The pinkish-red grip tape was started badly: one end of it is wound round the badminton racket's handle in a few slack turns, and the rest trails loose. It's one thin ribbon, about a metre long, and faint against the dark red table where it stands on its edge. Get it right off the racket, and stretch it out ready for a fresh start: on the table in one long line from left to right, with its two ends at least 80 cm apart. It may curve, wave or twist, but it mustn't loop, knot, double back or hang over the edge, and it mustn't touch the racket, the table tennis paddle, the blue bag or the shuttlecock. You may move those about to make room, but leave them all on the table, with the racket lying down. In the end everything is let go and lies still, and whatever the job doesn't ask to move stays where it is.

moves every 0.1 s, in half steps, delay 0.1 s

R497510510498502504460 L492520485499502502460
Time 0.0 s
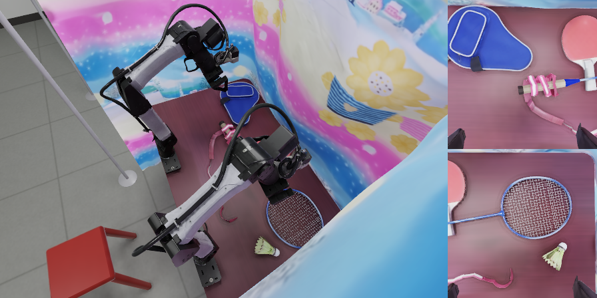C558 R540663321543589515538497408092 L497662425541589517540499408092

R497520519499504506460 L485540469498504504460
R496548541497516514460 L476576439500504500460
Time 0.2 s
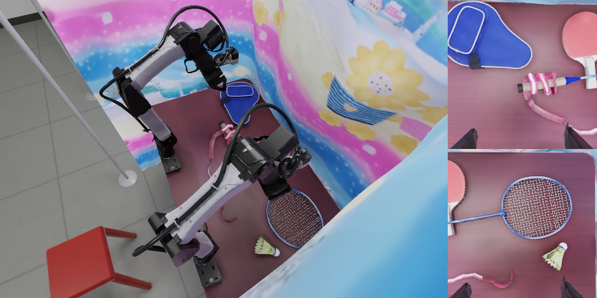C558 R540663322542589515538497408062 L497666424539591515540498408062

R498568555497530519478 L471598419505504496469
R505580568499554520489 L473612413507498490481
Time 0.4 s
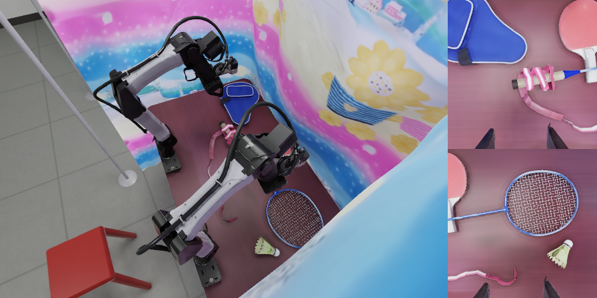C558 R538668325538592513537498407036 L495673418540591514536499407034

R512582567501574519500 L483616425510492485500
R516582567505590516500 L491618436514484482500
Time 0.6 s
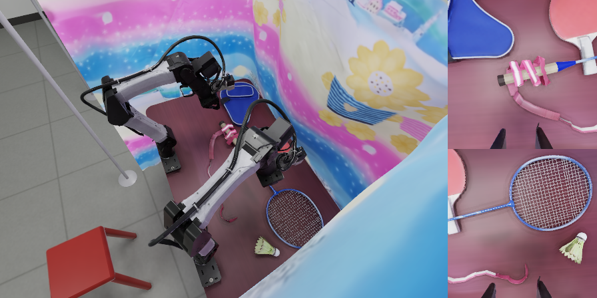C558 R538677333530595506524498403031 L493686407545588515531500405022

R519582567508598515500 L491620441514480482500
R519578571510602515500 L491616452514474482500
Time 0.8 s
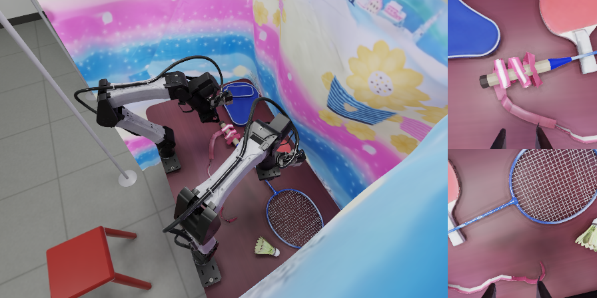C558 R538683337525597500509498400030 L493695402548586517530502405022

R518574577511602513500 L490612463516468483500
R516570585514602512500 L495598484517460482500
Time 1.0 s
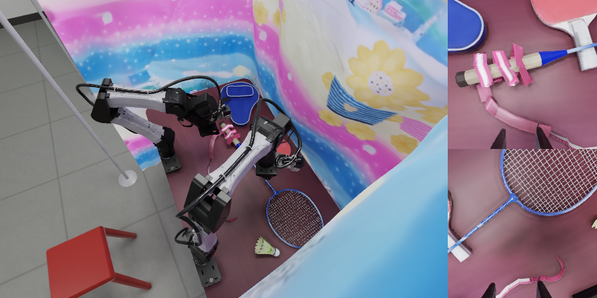C558 R539692342519598493485496401030 L493706395551584520530504405022

R511570590516600513500 L500582504516454479500
R507570585516596513500 L513546518510454476500
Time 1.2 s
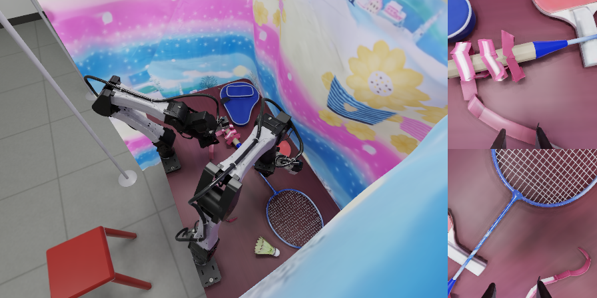C558 R540699348512599490462495407030 L493715392554581525535506407022

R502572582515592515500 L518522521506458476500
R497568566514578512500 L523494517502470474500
